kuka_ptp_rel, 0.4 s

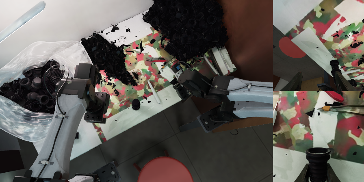R joints 39 61 19 -19 13 22, 203 -195 19, 51 12 -85, 23 -97 0, 29. L joints -31 93 74 -74 12 -87, 214 144 117, -16 -15 -98, 84 -54 -5, 58. Camera 51 91 798, 26 -13 -96, -45 -89 0

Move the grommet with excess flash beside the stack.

R: PTP_REL {A1 -0.29, A2 -0.82, A3 8.68, A4 -12.11, A5 -2.36, A6 3.33}
R: GRIP(23.6)
L: PTP_REL {A1 -1.00, A2 -3.37, A3 -4.93, A4 1.90, A5 -7.16, A6 -2.93}
L: GRIP(57.9)
